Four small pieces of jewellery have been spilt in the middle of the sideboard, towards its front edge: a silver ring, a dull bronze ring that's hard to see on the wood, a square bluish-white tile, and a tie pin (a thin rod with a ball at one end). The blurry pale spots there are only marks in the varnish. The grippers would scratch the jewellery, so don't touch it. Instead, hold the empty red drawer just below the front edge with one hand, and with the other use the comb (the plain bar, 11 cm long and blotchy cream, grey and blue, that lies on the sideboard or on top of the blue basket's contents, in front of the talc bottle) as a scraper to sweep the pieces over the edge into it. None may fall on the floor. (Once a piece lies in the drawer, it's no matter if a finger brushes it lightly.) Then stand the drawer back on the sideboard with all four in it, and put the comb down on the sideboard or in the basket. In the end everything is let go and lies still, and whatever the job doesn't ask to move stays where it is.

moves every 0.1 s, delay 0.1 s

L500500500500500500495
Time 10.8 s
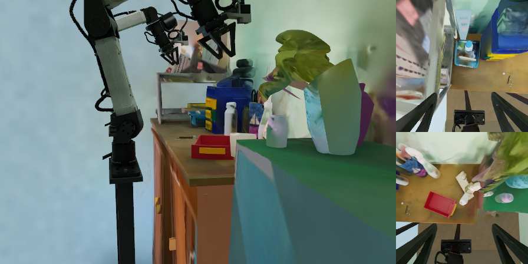C510 R518491468547588511525499403094 L472491641547587515529500404094

L500500500500500500495
hold
hold
hold
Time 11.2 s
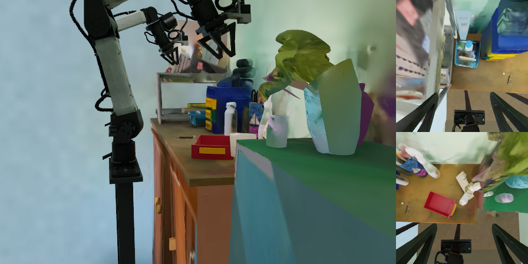C510 R518491468547588511525499403094 L472491641547587515529500404090

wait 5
R498505506499495500500 L504505499501508501500
R496510512497489500500 L507510498502516502500
R494515517496485500492 L511515498503522503495
R493514520495482498492 L514519499503525504495
R491512520495482497491 L516519499504527503492
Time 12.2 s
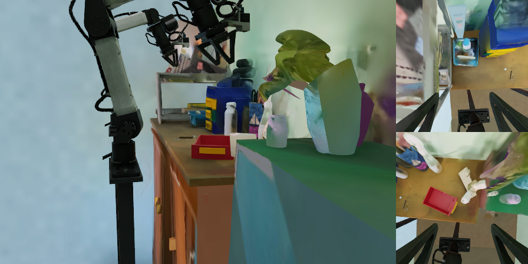C510 R517496470542590512533498406089 L473494640545589511518503402087

R491512519495482497495 L516518499504528503494
R491514518495482498492 L515517498504528502491
R491516517495482499495 L515517498504529502494
R491516517495483499492 L515518497504529503492
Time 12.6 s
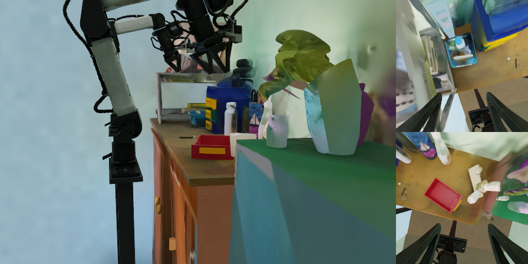C510 R514502477537592516549495413080 L477500640542591503494507400076

R491516517495483499495 L515518497504529503494
R491516517494483499492 L515518496504529503492
R491516516494483499495 L516517494504530502494
R491517515494483500492 L516517492504531502492
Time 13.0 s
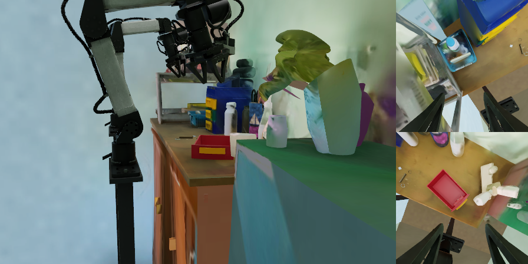C510 R510509483530594518564494423071 L480506641537593497469509405066

R491518515494483500495 L516517491504531503494
R491519515494483500492 L515517492504531503492
R491521516494483501495 L515516493504530503494
R492522515494483502492 L513514497505529503492
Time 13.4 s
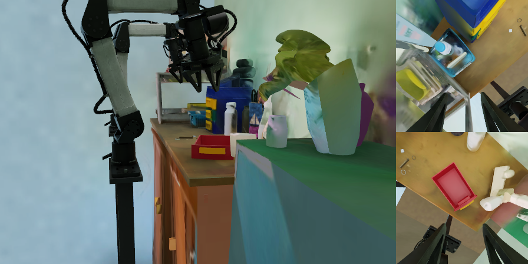C510 R507516488524595518577493436061 L484513640529595492445510417056

R493524515493483502495 L513513499506529503494
R494526514493483503492 L511513502507529504492
R494528513493483504495 L510514504508529505494
R494528512494483503492 L509516504508529506492
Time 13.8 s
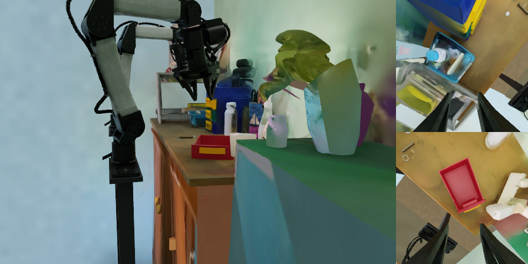C510 R504523493518597517587493450052 L488519640523597490425510434046

R494528512494483503495 L509517503507529506495
R494532511494482503500 L511521504506529506500
R494535511494482503500 L513525505506529506500
R495539509494482503500 L514529506505528506500
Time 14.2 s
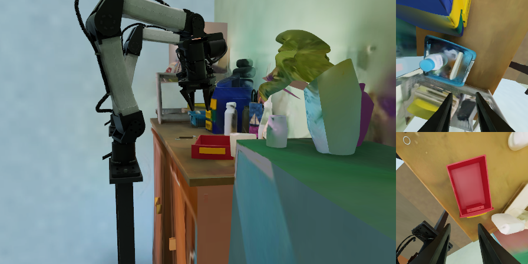C510 R502532497511598514594495466047 L491525642514599491411509456040

R496536508495484503500 L514529506505526505500
R498528506496487501500 L512522506504522504500
R499524504497488501500 L510517505503519503500
R499521503497489501500 L509514505503517502500
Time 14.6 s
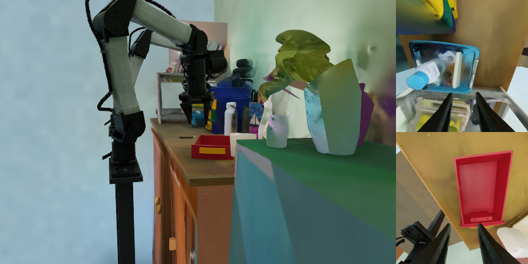C510 R500542500505599511598497479047 L495535644507599492403505476040

R498520501497491501500 L507513504502515502500
R497518501497492502500 L506512502502513503500
R496515500497493502500 L505510501501511503500
R497514500497493502500 L504509501501510503500
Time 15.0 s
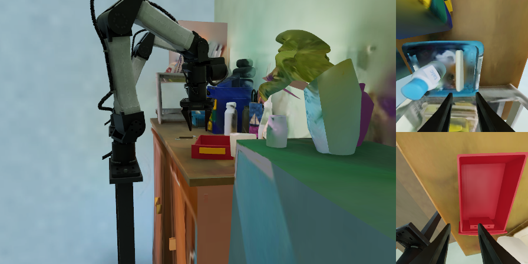C510 R501547500504599511599497486047 L497539646505600494401504488040

R495513499497494502500 L503507501501509503500
R493508498498497503500 L502504500499505502500
R492502497499500504500 L501502499497501501500
R492500497499501504500 L500501498497500501500
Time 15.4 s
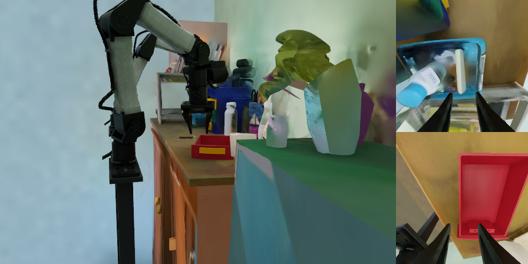C510 R501549501504599510599498489047 L498541647504600494400504492040

R493500497499501504500 L500501497497500501500
R494500498499501503500 L500501496497500502500
R494500498499501503500 L500501496497500502500
R494500498499501503500 L499501496497500502500
R494500498499501503500 L499501496497500502500
R494500498499501503500 L499501496497501502500
R494500498499501503500 L499501496497501502500
R494500498499501503500 L499501496497500502500
R494500498499501503500 L499501496497500502500
R494500497499500503500 L499501496497500502500
R494500497499500503500 L499501495497500502500
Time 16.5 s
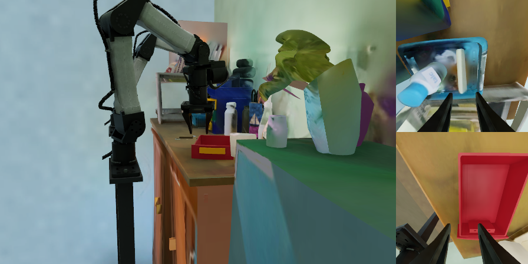C510 R501549501504599510599498489047 L498541647505600495400504492040

R494500498499500503500 L499501496497500502500
R494500498499500503500 L499501495497501502500
R494500498 L499501496497501502500
R494500498499500503500 L498501496497500502500
R494500498 L498501496497500502500
R494500498 L498500495497500502500
R495510499 L499508495497500502500
R496520502 L500515495497500502500
R496528503500501502500 L500521496497500502500
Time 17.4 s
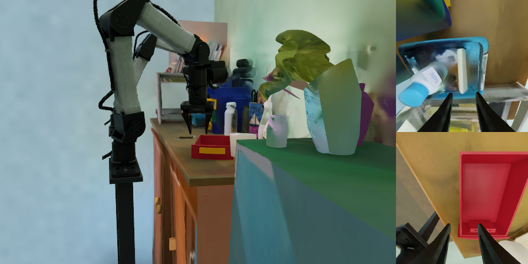C510 R500550500503599510599499489047 L499541647505600495400505492040

R497531505 L498526495496500503500
R500523508 L497524495496500503500
R504518510503500497500 L498521495496500503500
R504515509503500497500 L499518495497500502500
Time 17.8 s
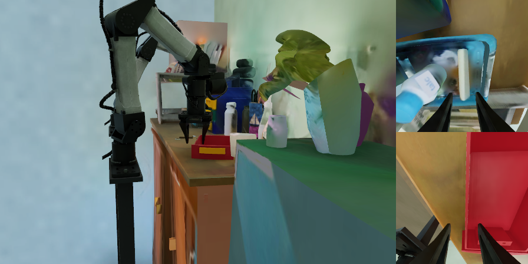C510 R498557500499600507599502488047 L499546647505600495400505492040

R502515507 L498517494497500502500
R501515506 L496518494496500503500
R501514506 L496517494496500503500
R501508504 L496514494496500503500
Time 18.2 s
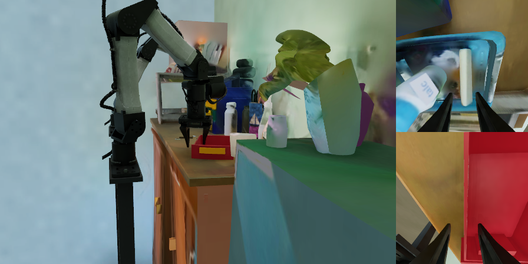C510 R499561501501600508599501487047 L500548648506600495400506492040

R501502502501498500500 L495511493496501503500
R501500501 L494509494496500503500
L494509493496500504500
R501500502 L493509493496500504500
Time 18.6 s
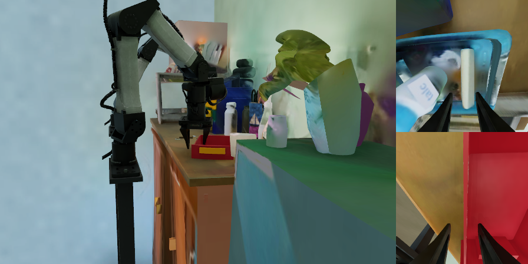C510 R499562501501600509599500487047 L501549648507600495400506493040

R501500503 L493509493496501504500
R501500503 L493508493496501504500
R501500503 L493509493496500504500
R501500503 L493508493496500504500
R501500503 L493508493496500504500
R501500502 L493509493496501504500
R501500502 L493508493496501504500
R501500502 L493508493496500504500
R501500502 L493508493496500504500
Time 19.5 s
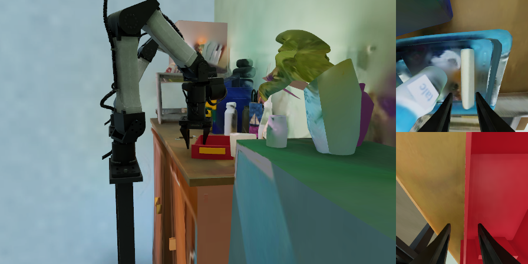C510 R499562501501600509599500489047 L501550648506600495400506493040

R501500502 L493509493496500504500
R501500502 L493508493496500504500
R501500502 L492512490495501505500
L490514488494501507500
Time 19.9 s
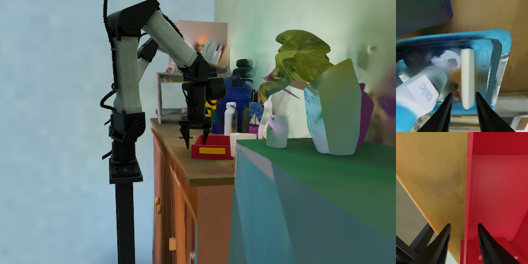C510 R499562501500600509599501489047 L501550648506600495400506493040

L489516487493501507500
L489515488493500507500
L489511489494500506500
L492505493496500504500
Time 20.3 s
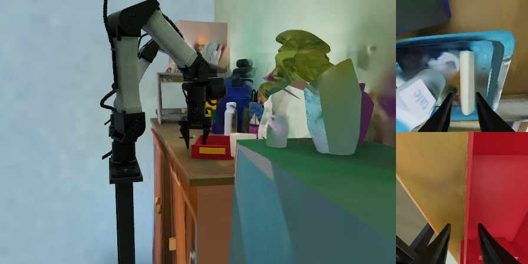C510 R499562501500600509599501489047 L500552647505600493400504492040

L495500497498500502500
L495500497
L495500497
L495500496
L495500496
L495500495
L495500495
L495500496
L495500496
L495500496
L495500495
L495500495
L495500496
L495500496
R501500500500500500460 L495500496498500502495
R500500500500500500460 L495500496498500502495
R500500500500500500474 L495500496498500502491
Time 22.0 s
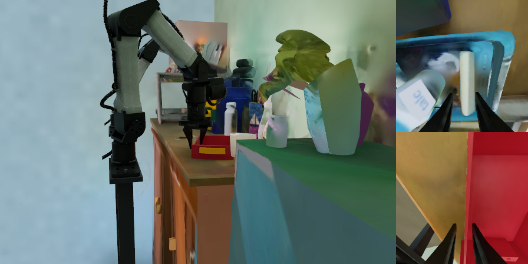C510 R499562501500600509599501489016 L500552647505600493400504492037

L495500496498500502491
L496500496498500502491
L495500496498500502491
L496500496498500502491
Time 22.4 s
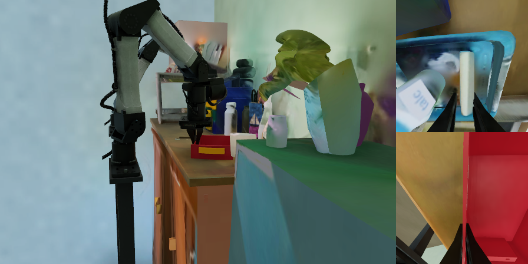C510 R499562501500600509599501489005 L500552647505600493400504492024

L495500496498500502491
L496500496498500502491
L496500496498500502495
L496500496498500502495
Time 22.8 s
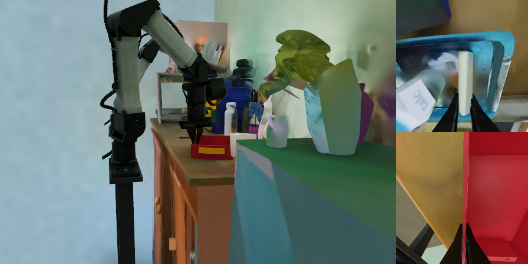C510 R499562501500600509599501489005 L500552647505600493400504492019

L496500496498500502495
L496500496498500502506
L496500496
L495500496
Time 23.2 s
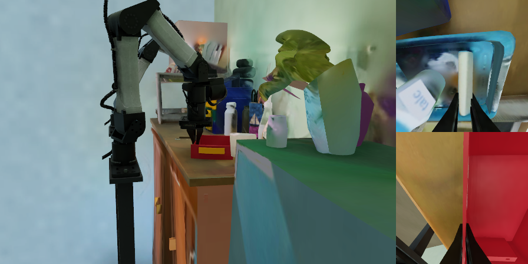C510 R499562501500600509599501489005 L500552647505600493400504492019

L496500497
L496501497
L497500498
L498501499
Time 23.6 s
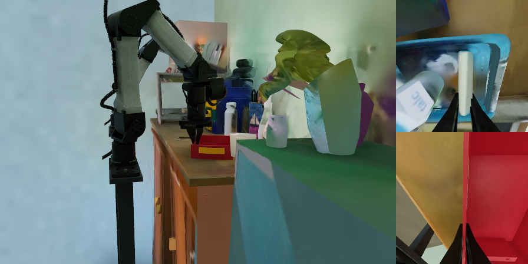C510 R499562501500600509599501489005 L500552647504600492400503492019

L498501499
L498501499
L499501499
L499501499
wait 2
R495476502 L496481499
R489451503499501500496 L493462499
R476453508498499499496 L484459495
R463465510498497498496 L476463492501501498500
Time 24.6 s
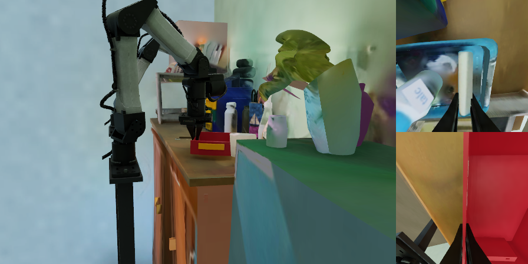C510 R498556503501599510599500490005 L498548646502600491400501492019

R453487505495497500496 L468470490
R453500501493499501496 L467478484
R455505501493500500496 L471485480502500498500
R458504503494500498496 L473491476
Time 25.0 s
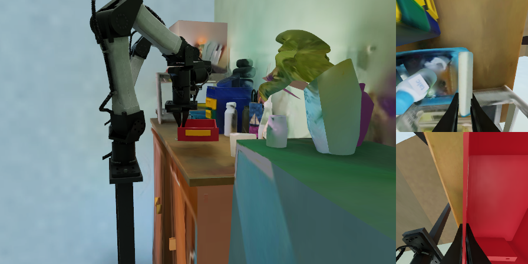C510 R485550510500599512600500498005 L490540642501600490400500492019

R462501507497500496496 L482493471502498497500
R465499509498500495496 L491494467503497496500
R468499512500501494496 L497496466503495495500
R482499507500503494496 L502497479503495494500
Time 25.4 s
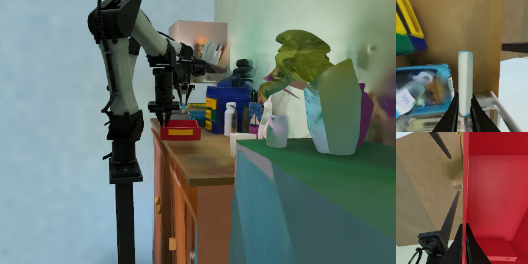C510 R470551516499600510600501506005 L482540631498599489400497493019

R483499510501503494496 L508497481504494494500
R482498515502502494496 L513498479504493493500
R475498523503500494496 L514499471504494493500
R481498522503501494496 L512499476504495493500
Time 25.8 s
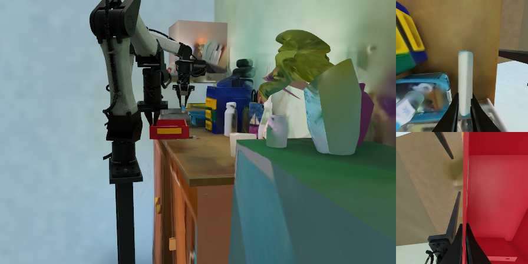C510 R458551520499600509599500510005 L482541621497599490401496490019

R482496524504502494496 L513498478504494493500
R479494527505501494496 L515498479504493492500
R472493529505499494496 L516498475505493492500
R479494525504500495496 L514499479505494493500
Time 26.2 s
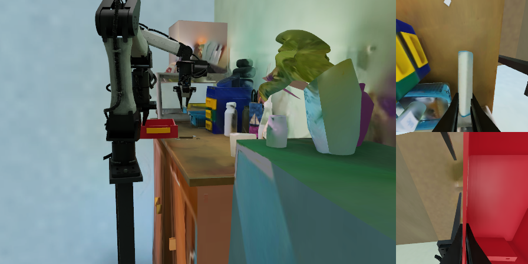C510 R448551525500600510599499515005 L484542611498600491401497487019

R479496524504501495496 L515500479505494493500
R477497524504501494496 L517502479504493493500
R470498527504499494496 L519503474504493493500
R478497523504500495496 L518503480504495494500
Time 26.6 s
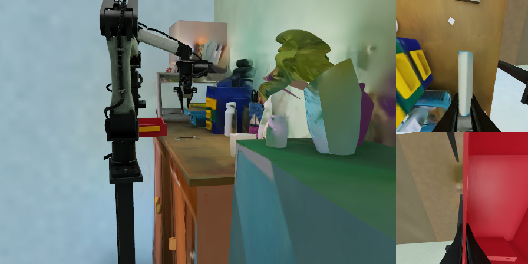C510 R440552530500600510598498518005 L485542604499600492401498485019

R488509522504502495496 L521505479504494494500
R495522520503503495496 L525505476503494493500
R494532521502502494496 L529504469503495492500
R496539520503501495496 L531503465502495491500
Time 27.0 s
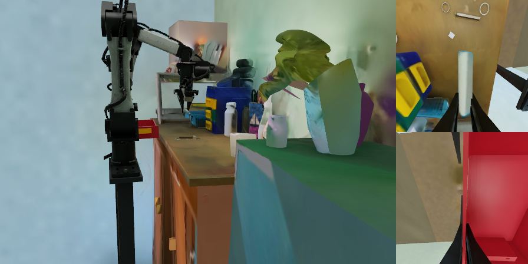C510 R433556535501600509598498519005 L486544595497600493402496482019

R500541519503501495496 L531503466502495491500
R505544517503501495496 L531503467502494491500
R507534512503501495496 L527502477502495491500
R508535512503501495496 L528503478502495491500
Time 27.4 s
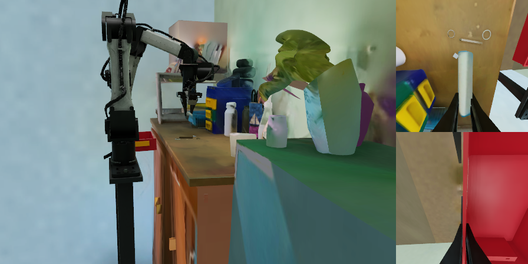C510 R430569539501600508598497520005 L490546583498600494402497481019

R507535515504501495496 L529504477502495492500
R507543518503500495496 L533506472502496491500
R516542520503500495496 L534511472501497492500
R522534522504499496496 L534514478501497492500
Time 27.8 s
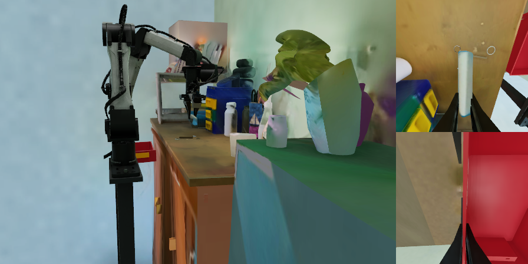C510 R430580542501600508598497520005 L494549576498600495402497479019

R526523524505499496496 L535513484501496492500
R526510521505498497496 L533511492501497491500
R523502517503497497496 L530509496500499491500
R521496515503497498496 L528507500500500491500
